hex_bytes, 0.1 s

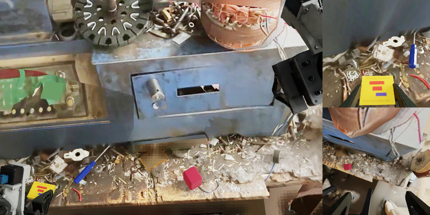R 184 425 343, -17 87 45, 92 -2 38, 82. L -289 695 295, 22 49 84, 97 -3 -24, 46. Camera 712, -5 81 58, 100 6 0

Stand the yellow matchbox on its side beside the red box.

7308218D28828426F133589288E7FB7AE7989608C5
